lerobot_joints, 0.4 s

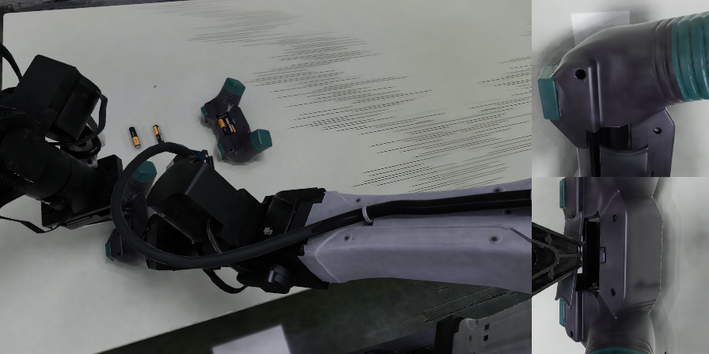R joints 53 96 49 -4 0 57, 249 21 61, 38 51 -77, 5 -85 -53, 37. L joints -32 106 72 -42 14 -35, 305 68 64, 8 -33 -94, 1 -94 33, 21. Camera 56 -9 562, 46 -24 -86, -25 -96 14
{"right_j1.pos": 53.1, "right_j2.pos": 96.5, "right_j3.pos": 48.9, "right_j4.pos": -3.6, "right_j5.pos": 0.5, "right_j6.pos": 56.8, "right_grip.pos": 41, "left_j1.pos": -32.3, "left_j2.pos": 105.8, "left_j3.pos": 71.8, "left_j4.pos": -41.9, "left_j5.pos": 14.2, "left_j6.pos": -35.3, "left_grip.pos": 23}

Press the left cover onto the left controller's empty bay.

{"right_j1.pos": 53.1, "right_j2.pos": 96.5, "right_j3.pos": 48.9, "right_j4.pos": -3.6, "right_j5.pos": 0.5, "right_j6.pos": 56.8, "right_grip.pos": 33, "left_j1.pos": -32.2, "left_j2.pos": 108.4, "left_j3.pos": 71.8, "left_j4.pos": -41.2, "left_j5.pos": 13.7, "left_j6.pos": -35.7, "left_grip.pos": 16}
